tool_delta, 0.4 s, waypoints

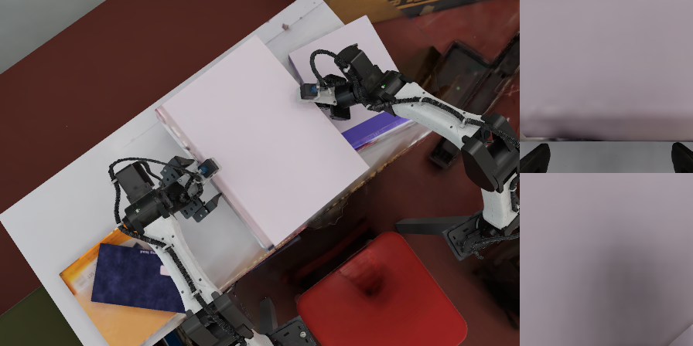R 124 1218 294, -69 72 -9, -8 4 100, 0. L -130 1144 107, 49 76 43, 63 3 -78, 94. Camera 1283, 0 99 11, 100 0 0

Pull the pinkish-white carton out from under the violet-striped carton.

R579417562503510496500 L462509491488517505500
